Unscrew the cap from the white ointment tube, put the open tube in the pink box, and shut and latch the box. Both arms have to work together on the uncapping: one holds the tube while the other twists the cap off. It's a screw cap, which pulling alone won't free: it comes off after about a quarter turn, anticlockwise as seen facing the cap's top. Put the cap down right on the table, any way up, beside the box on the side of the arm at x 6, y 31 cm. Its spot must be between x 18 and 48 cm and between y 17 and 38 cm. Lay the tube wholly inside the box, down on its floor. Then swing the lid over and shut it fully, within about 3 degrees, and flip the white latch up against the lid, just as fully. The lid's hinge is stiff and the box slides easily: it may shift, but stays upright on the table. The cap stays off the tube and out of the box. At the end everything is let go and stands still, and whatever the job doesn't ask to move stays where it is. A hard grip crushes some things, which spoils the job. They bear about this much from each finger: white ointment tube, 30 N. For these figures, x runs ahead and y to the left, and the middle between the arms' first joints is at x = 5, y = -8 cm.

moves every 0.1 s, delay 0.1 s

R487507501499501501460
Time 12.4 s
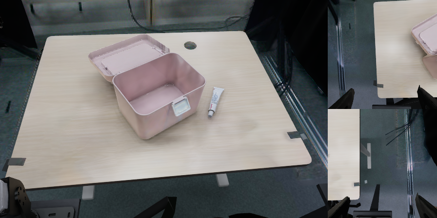C552 R640567358498589546600498508092 L418566345497587549600499508092

R473514503499503502460
R464517503499505503468
R477509500500507502485
R479506499501509502493
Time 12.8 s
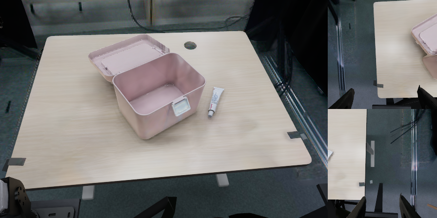C552 R630574360494591542599501511039 L418566345497587549600499508092

R475507501502509502500
R467512501501509503500
R480508500501509503500
R480508501500510503500
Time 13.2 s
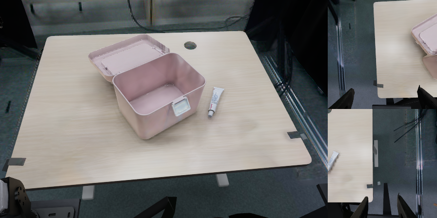C552 R621578360494591541600503508039 L418566345497587549600499508092

R475511503500510503500
R466515504500509503500
R478514504499508502500
R479514504499509502500
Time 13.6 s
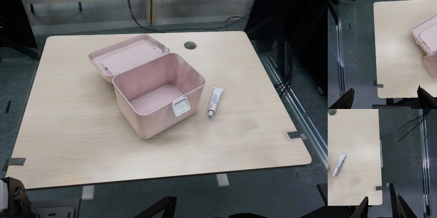C552 R611582361493591541600506504039 L418566345497587549600499508092

R474514505500509502500
R466518505499508502500
R478514504498508501500
R478514504499509501500
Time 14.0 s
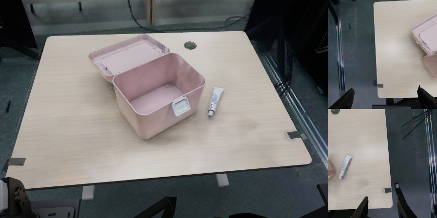C552 R601588362492592539600509501039 L418566345497587549600499508092

R473513505500509502500
R465518505500508503500
R478514504499507502500
R478514504499508502500
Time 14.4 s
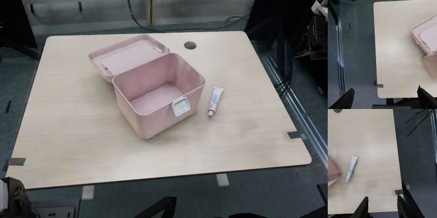C552 R591593363491592538599511496039 L418566345497587549600499508092

R473514506500508502500
R464518506500507502500
R475511505500507502500
R475507507501507503500
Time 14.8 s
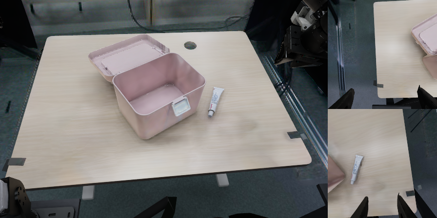C552 R581600363492593535599512492039 L418566345497587549600499508092

R469505509502508504500
R460509510502507504500
R470505509502506504500
R471504509503507504500
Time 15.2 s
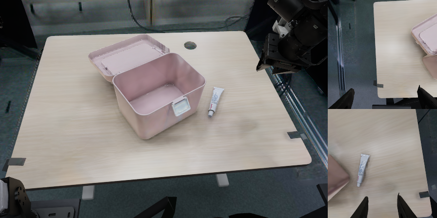C552 R572606363492594532598513488039 L418566345497587549600499508092

R467503511503507505500
R459508511502507505500
R470506508502506504500
R475511508502506503500
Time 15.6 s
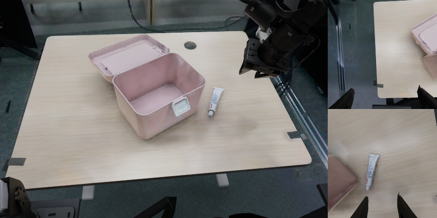C552 R563611364491594532597515484039 L418566345497587549600499508092

R475515509503505504500
R473521509503504503500
R480517506502504501500
R488517504502503500500
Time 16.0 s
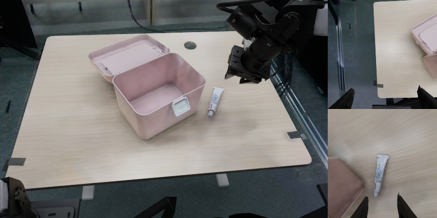C552 R555620366489594532597518481039 L418566345497587549600499508092

R491515506503503501500
R494517504502502500500
R498520501501502498500
R498519500501502497500
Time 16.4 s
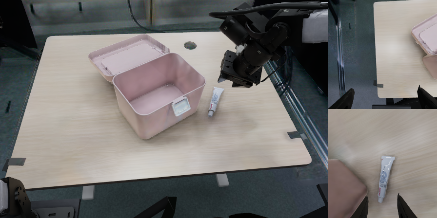C552 R552623367487593534596521480039 L418566345497587549600499508092

R498515500
R498513501
R499512501
R499512501
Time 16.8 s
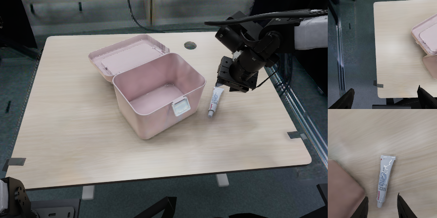C552 R551627367487593533596520480039 L418566345497587549600499508092

R499512501
R499510501
R500507501
R500505501
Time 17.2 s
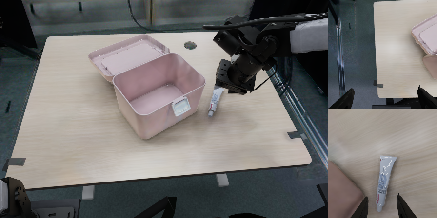C552 R551629367488594533596520480039 L418566345497587549600499508092

R500504501
R500504501
R500504500
R500504501
R500504501
R500504501
R500504501
R500504501
R500504501
R500504501
R500504501
R500504501
R500503500
hold
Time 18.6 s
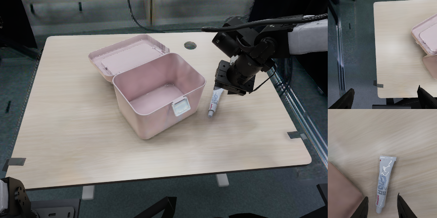C552 R551630367489593534596519479039 L418566345497587549600499508092

hold
hold
hold
R498511499498501502500
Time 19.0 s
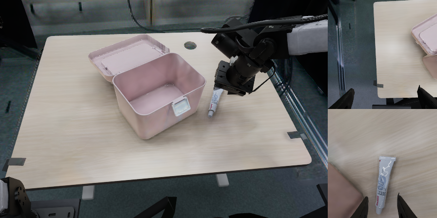C552 R551630367490593535596519479039 L418566345497587549600499508092

R495519498497501503500
R495524495496501503500
R495522494496501502500
R495517495496500502500
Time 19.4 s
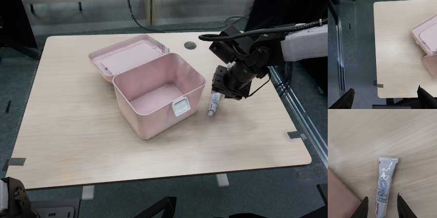C552 R550636368489593535595520477039 L418566345497587549600499508092

R494513496497500502500
R495510496497499502500
R496509496497499502500
R496509496498499502500
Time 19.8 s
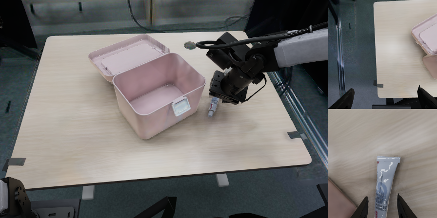C552 R549640368488593534595521476039 L418566345497587549600499508092

R496509496
R496510496
R496508497
R497505497
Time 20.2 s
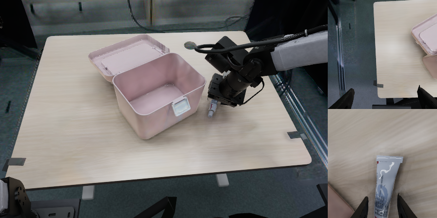C552 R548643367488593534595521476039 L418566345497587549600499508092

R497502497
R498502497
R498502497
R498502497
R498502497
R498502497
R498502497
R498502497
R498502497
R498502497
R498502497
R498501497
R498501497498499501495 L514502497503503502495
R498502497498499501495 L529504494505506504495
R499501498498500500492 L539502490508508506492
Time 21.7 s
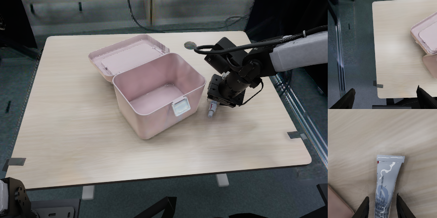C552 R548643367487593533595522476035 L423569345498587549600501502088

R500501499499500500492 L525497490507503505492
R500501499499500500492 L522498490507502505492
R500500500499500500492 L527502492508502506492
R500500500500500500492 L535504490508504507492
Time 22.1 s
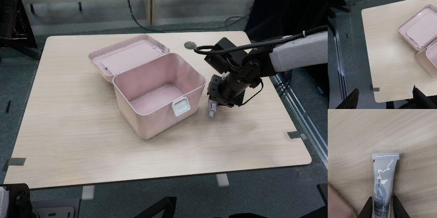C552 R548643367486594533595522477027 L433569342500583556600505493077

R500500500500500500495 L520500492507500505492
R501500500500500499495 L517499493508499505492
R501500500500500499506 L523501494509500506492
L532502491510503507492
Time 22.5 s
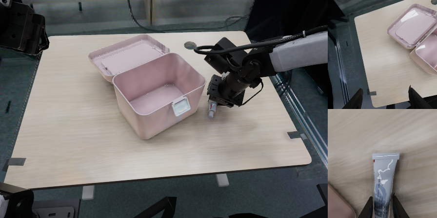C552 R548643367486594532595522477026 L445571339501579561598512483064

L517499495508499505492
L516498496509497505492
L522499496510499505492
L531500494511502505492
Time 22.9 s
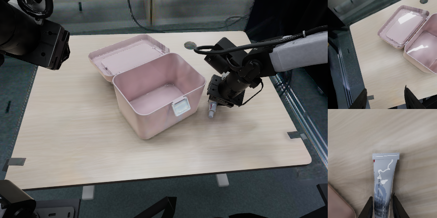C552 R548643367486594532595522477026 L456573336502575566595519476052

L517498498509498503492
R503487500500500501500 L518498499510498504492
R505475499499501502500 L525500498511500505492
R507462499499501504500 L533502495511503506495
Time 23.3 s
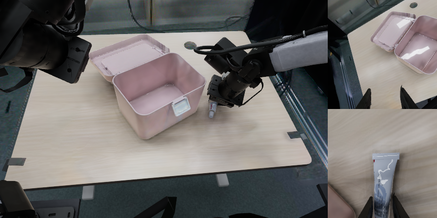C552 R548643366487594531595521476026 L466573333503570571592526470040

R502462503501501506500 L520500499509500504500
R494452509504503511500 L520498499510500503500
R494445512504504514500 L526498497511501504500
R493438515504505516500 L535501495511504505500
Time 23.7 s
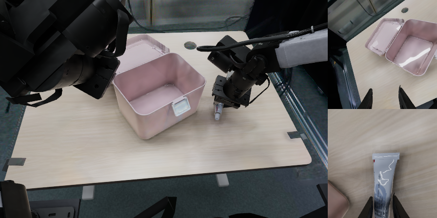C552 R551640362489596525595518475026 L479575330506564576587534465036

R493444517505505515500 L523501499509501504500
R491445516504506516500 L522499498510501504500
R491446514502506517500 L528498496511503504500
R490442515502507519500 L537500494512505505500
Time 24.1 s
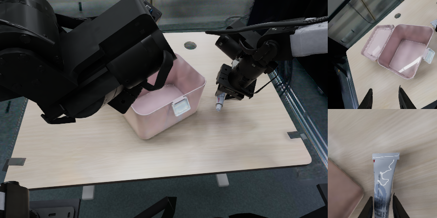C552 R550631363481595524592526471026 L489577327508559580582542461036

R491446515504506517500 L524498498509503503500
R491445514503506517500 L524496498510503503500
R491444513502506517500 L529495496511504504500
R491440514502507519500 L538499493512507507500
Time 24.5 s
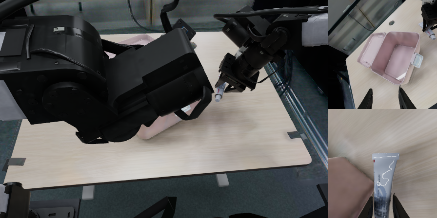C552 R548625365474594523588533466026 L498579326511554583578547459036

R493445513504506517500 L527495497509505505500
R493444512503506517500 L527491497510505504500
R493442512502506518500 L533489497511506503500
R493438513502507519500 L542492494512508505500
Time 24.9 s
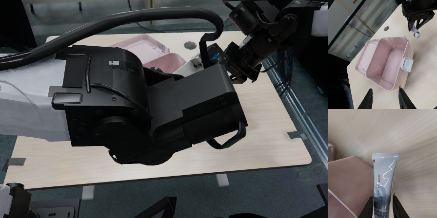C552 R546617367465591523582541460026 L509582323514549586572554457036

R495444511503506516500 L528493497510506506500
R497453509505504513500 L526496504510506506500
R499462507505502510500 L529498511511507506500
R500466507505502508500 L531507514512509510500
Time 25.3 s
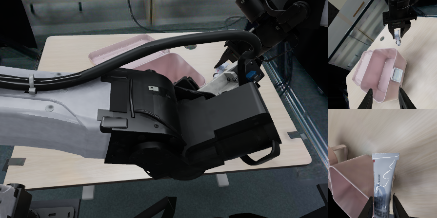C552 R545611368459588522577547456026 L521582322522542588568558456036

R501467508506502508500 L522519522512510516500
R501467508506502507500 L513524531513510519500
R501467508506502507500 L509526535512510521500
R501467508506502507500 L509528534510511522500
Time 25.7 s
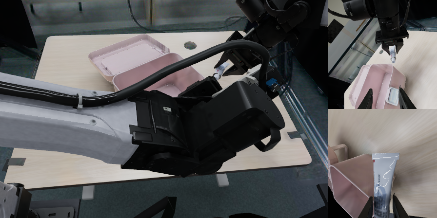C552 R545611368458588522576547455026 L531586331530529591563566458036

R501467509506502507500 L510527532508511520500
R501467509506501507500 L510524528506510517500
R501467508506501507500 L509519521504508514500
R501467509506501507500 L508515517502506510500
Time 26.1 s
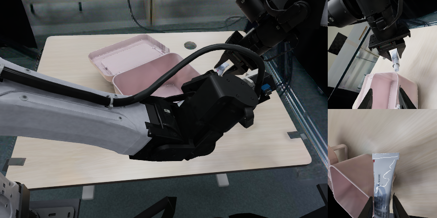C552 R545611368458588522576547455026 L534592340533526591551576460036

R501467509506502507500 L507511515501504506500
R501467509506502507500 L506508515501502504500
R501467509507502507500 L506506513
R501467509507501507500 L506502512
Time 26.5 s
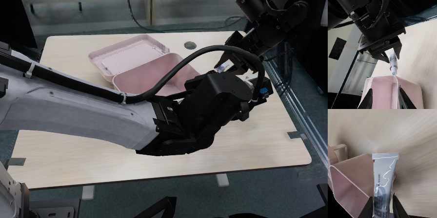C552 R545611368458588522576547455026 L535596344534527590544580459036

R501467509506501507500 L506498512
R501467508506501507500 L507496513
R501467509507502507500 L508494513
R501467509507501507500 L508493511
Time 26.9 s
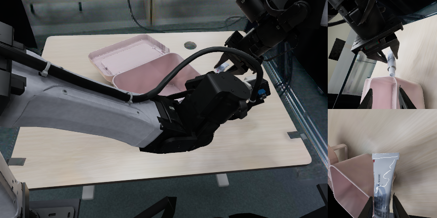C552 R545611368458588522576547455026 L536598346534529590542581458036

R501467509507501507500 L506492509501501497500
R501467509507501507500 L506491507501501497500
R501467509507502507500 L505492506
R501467509507502507500 L504492505
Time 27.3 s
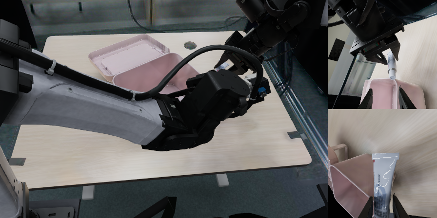C552 R545610368458588522575548455026 L536599347534528589542581458036

R501471507506501506500 L504492506
R501476506505501505500 L504492506
R500478507504501505500 L504492506
R501478507504501504500 L504492506
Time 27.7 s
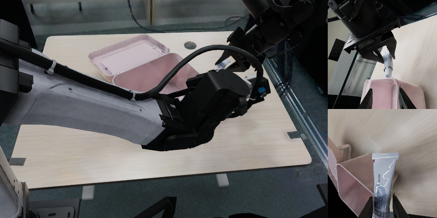C552 R545608368456587523575549456026 L536599347534528589542581458036

R500478507504501504500 L504492506
R500478506505501504500 L503493504
R500480506504501504500 L502496502
R501480505504501504500 L501498501
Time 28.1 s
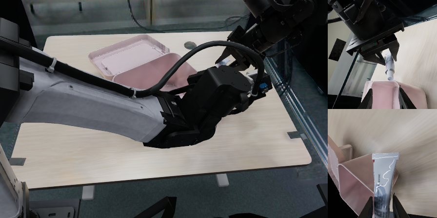C552 R545607368456587524574550456026 L537597349535527590543580459036

R501480505504501504500 L501498501
R501480505504501504500 L501499501
R501480505504501504500 L501498501
R500480505504501504500
R500482505504501504500
R500486504503500503500
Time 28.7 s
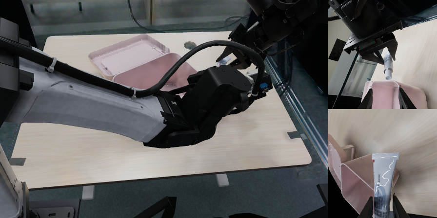C552 R545606369455586525574551456026 L537597349535527590543580459036

R499490503502500502500
R499492503
R499492503
R499492503
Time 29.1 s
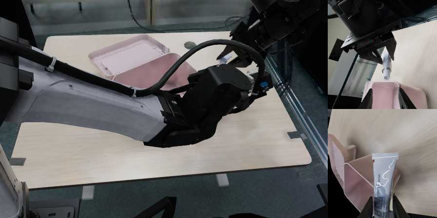C552 R545605369455585526573552456026 L537596349535527590544580459036

R500492503
R500492503
R500492503
R500492503 L501502506
R499492503 L503503513
R499492503 L503505516
R500493503 L504505514
R500493502 L504503508
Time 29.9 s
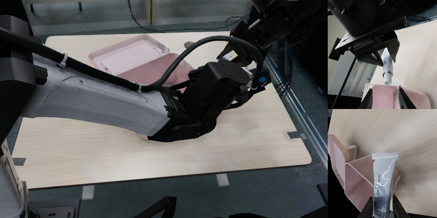C552 R545604369454585526573552456026 L538598353534527590544580460036

R500493502 L504502506
R500493502 L504501506
R500493502 L503501507
R500493502 L503502507
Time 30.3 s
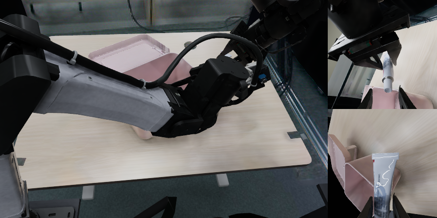C552 R545604369454585526573552456026 L539598356534527590544580459036

R500494502 L504502507
R500494502 L504502506
R500496501 L503502503
R500498501
